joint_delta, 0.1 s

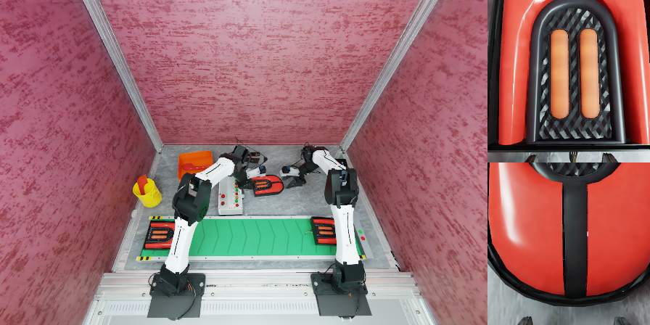R joints 3 147 123 -73 -40 -101, 459 -172 23, -13 63 -77, 98 20 0, 50. L joints -27 129 103 -46 20 49, 425 23 63, 11 -44 -89, -98 -19 -3, 40. Camera -120 67 892, 64 -1 -77, -1 -100 1

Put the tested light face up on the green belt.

R511495476530500518500 L499516487510496494499
